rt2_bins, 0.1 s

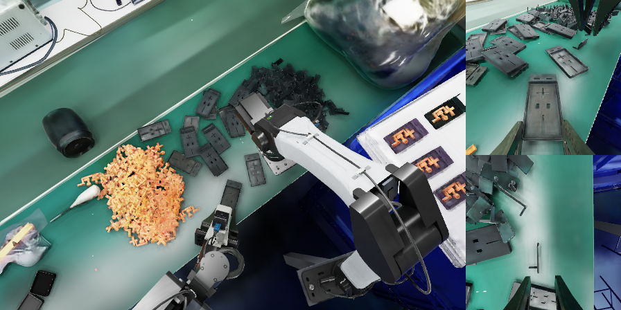R 317 -172 50, 3 -21 -98, -98 -21 1, 27. L 224 -4 23, 76 -51 -41, -55 -83 1, 40. Camera 152 -2 779, 27 -8 -96, -31 -95 0

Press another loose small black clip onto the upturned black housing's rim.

0 128 126 125 128 129 129 184 128 128 128 128 128 128 172
